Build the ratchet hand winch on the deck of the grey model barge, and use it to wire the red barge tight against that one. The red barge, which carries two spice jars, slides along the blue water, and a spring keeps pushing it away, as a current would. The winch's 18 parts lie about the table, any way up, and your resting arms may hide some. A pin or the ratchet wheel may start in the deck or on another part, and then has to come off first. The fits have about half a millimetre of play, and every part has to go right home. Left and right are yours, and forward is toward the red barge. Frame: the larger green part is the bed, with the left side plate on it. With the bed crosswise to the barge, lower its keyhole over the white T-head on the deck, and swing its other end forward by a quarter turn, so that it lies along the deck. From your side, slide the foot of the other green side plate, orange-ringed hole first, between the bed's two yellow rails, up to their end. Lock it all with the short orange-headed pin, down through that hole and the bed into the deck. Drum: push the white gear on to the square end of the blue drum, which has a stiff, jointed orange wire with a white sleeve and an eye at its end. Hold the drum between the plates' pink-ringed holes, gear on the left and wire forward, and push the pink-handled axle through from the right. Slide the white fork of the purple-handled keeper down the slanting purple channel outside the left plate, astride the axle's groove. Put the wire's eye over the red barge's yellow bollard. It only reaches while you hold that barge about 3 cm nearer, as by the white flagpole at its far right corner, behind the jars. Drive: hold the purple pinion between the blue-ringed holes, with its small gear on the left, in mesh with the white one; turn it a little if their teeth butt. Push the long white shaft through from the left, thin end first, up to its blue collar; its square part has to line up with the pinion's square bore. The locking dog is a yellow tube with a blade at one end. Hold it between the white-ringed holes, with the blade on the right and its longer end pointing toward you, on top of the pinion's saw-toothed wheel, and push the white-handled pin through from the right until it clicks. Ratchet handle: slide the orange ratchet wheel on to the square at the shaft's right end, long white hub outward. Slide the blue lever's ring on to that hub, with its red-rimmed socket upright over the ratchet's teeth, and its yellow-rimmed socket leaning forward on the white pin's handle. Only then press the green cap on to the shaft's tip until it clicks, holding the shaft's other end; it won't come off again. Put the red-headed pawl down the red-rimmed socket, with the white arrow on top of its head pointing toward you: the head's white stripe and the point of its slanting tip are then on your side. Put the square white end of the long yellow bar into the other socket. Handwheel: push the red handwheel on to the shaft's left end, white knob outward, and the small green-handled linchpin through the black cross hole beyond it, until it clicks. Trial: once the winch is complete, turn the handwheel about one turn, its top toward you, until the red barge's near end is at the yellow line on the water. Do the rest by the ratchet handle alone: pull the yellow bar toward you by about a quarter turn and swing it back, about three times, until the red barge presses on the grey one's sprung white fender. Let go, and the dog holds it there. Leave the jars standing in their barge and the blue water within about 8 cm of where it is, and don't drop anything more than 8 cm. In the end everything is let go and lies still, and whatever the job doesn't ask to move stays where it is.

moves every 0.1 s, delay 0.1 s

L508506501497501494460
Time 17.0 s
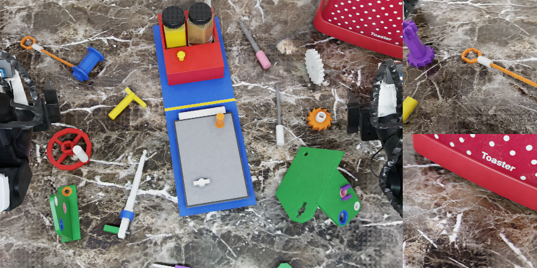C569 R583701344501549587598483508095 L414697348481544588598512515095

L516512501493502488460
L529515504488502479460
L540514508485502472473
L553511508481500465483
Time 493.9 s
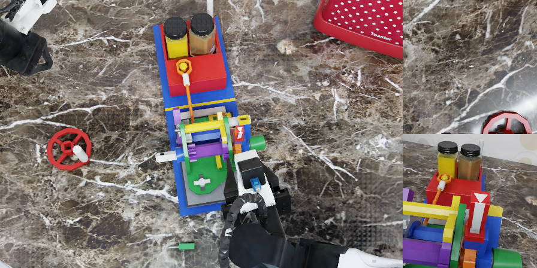C569 R516680305478525594596491525039 L426682352519596521589492456031

R502467504507507516500 L422535497483492513500
R501469504507506515500 L430534492483494511500
R499474503506505513500 L438532488484495509500
R498480503504503511500 L450528485485496507500
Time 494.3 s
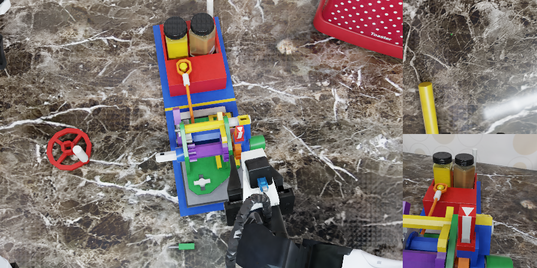C569 R518677305481521596598496521039 L401691356506599513594499467031

R497485502503502508500 L459524483486497505500
R496488501502501506500 L471519484488498503500
R497493501501500504500 L478516484490499502500
R498498500 L488512485491500501500
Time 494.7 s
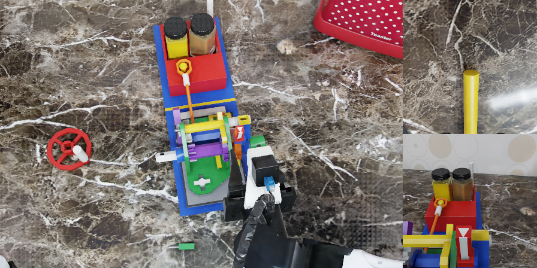C569 R517672305482516597598503518039 L389697356500600507596502472031

L494510486492500500500
R499503500 L497508486492501500500
R499503500 L498508486492501500500
R499503500 L498508486493501500500
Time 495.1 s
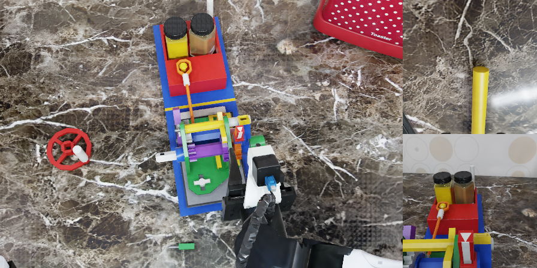C569 R517671306482515597598504518039 L387697355499600506596502472031

R499503500 L498509487493500499500
R500503500 L499508488494500499500
R499503500 L499507490495500499500
R500502500 L499504493497500500500
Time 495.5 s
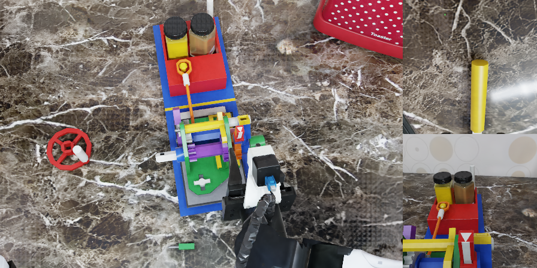C569 R517671306482515597598504518039 L386698353499600502596501472031

R500502500 L500502496
R500502500 L501502498
R501502500 L501501498
R501502500
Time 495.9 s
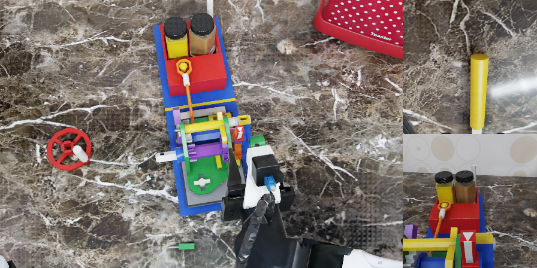C569 R516672305481516597598504519039 L386699352499600500596501471031

R501502500
hold
R501502500 L500498501
L500498501
L500498501
L500498502
L500498502
L501504504501500499500
L501510506502500499500
L501519506
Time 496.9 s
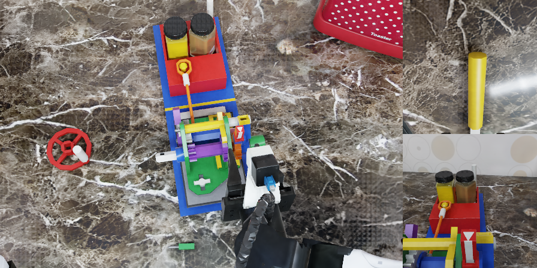C569 R516672305481516597598504519039 L386700352500600499596500471031

L502527505501500498500
L502529506
L502530507
L502529506501500498500
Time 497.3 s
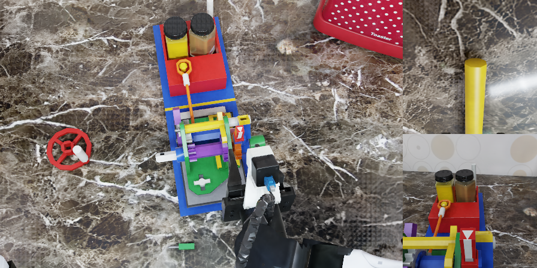C569 R517672305481516597598504519039 L387706351500600499596500472031

L502527504
L503522504500500497500
L503518502
L503514503
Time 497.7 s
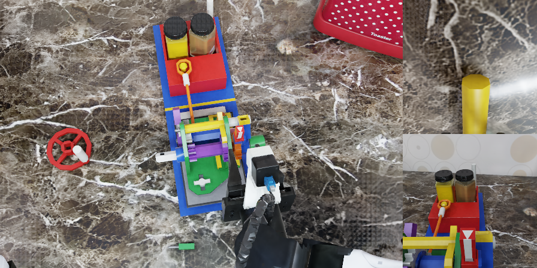C569 R517672305481516597598504519039 L387712351500600498596499472031

L503511502
L503508503
L503508502
L503508501
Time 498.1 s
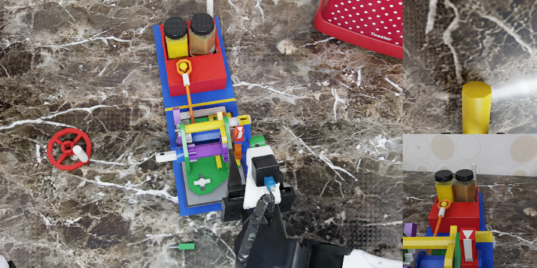C569 R517672305481516597598504519039 L387713351501600499596499472031

L502507501
L502505500
L501502500
hold
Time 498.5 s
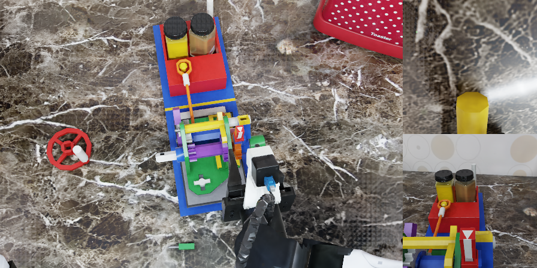C569 R517672305481516597598504519039 L388715352502600499596497472031

hold
hold
hold
L499499500499500500469
L499499500499500500469
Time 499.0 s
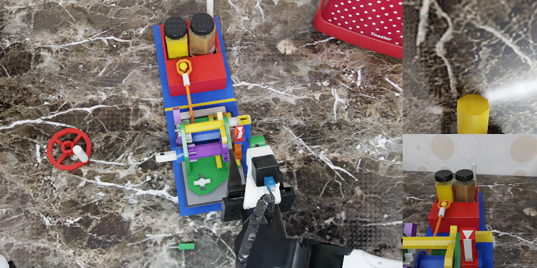C569 R517672305481516597598504519039 L388715352503600499596497472023

L500499500499500500485
L499499500500501501485
L499499500500501501485
hold
hold
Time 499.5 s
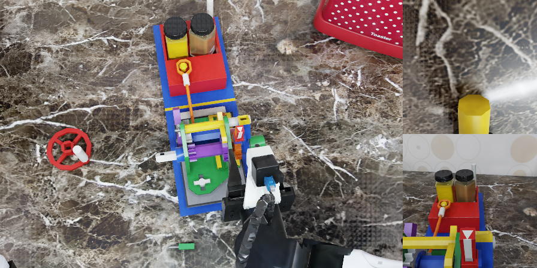C569 R517672305481516597598504519039 L387715352503600499596497471015

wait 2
R500498499499500498500 L501492498499499500490
R500495499499499496500 L502485497
R498490502497498495500 L507473506503498499490
R496482505496498496500 L513464516508497499490
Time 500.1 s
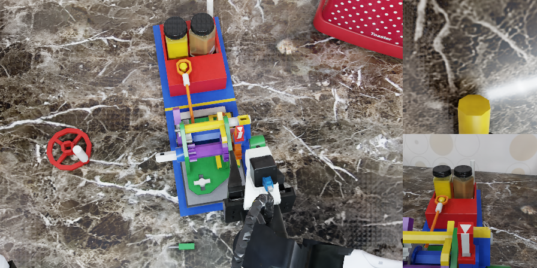C569 R517673305481518596598500519039 L388714351503600498596496471015

R492480508493495495500 L534461533520495496490
R491484509489493493500 L556459546530493492490
R492491510483491491500 L578456547537493486490
R494495509479489490500 L588451549541494482490
